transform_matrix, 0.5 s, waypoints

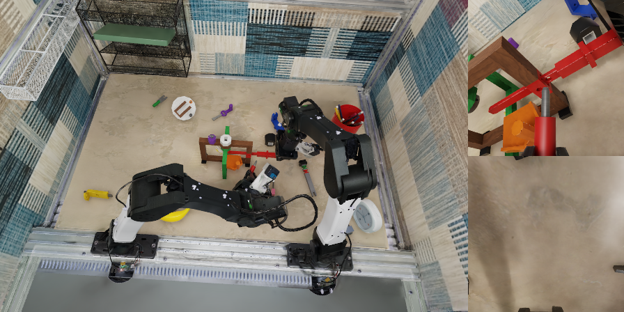R 327 -178 63, 0 16 -99, -100 0 0, 14. L 231 -77 96, 93 1 -37, -20 -83 -52, 13. Camera -184 -28 946, 49 1 -87, 6 -100 2
right matrix: -0.004 -1.000 -0.003 0.327 -0.987 0.004 0.161 -0.178 -0.161 0.004 -0.987 0.063; gripper: 0.014
left matrix: 0.314 -0.204 0.927 0.231 -0.560 -0.828 0.007 -0.077 0.767 -0.522 -0.374 0.096; gripper: 0.013

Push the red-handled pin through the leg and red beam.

right matrix: -0.013 -1.000 -0.007 0.329 -0.988 0.012 0.156 -0.164 -0.156 0.009 -0.988 0.063; gripper: 0.000
left gripper: 0.000
